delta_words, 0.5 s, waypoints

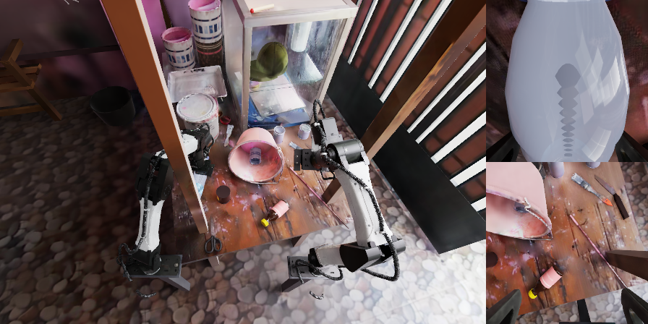R 242 672 450, -1 88 47, 100 2 -2, 94. L -181 941 548, -3 99 -11, 99 1 -16, 86. Camera 973, 1 83 56, 100 -2 0

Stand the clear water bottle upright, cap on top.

L right 1 down 8 away 3 tipaway 1 close 10
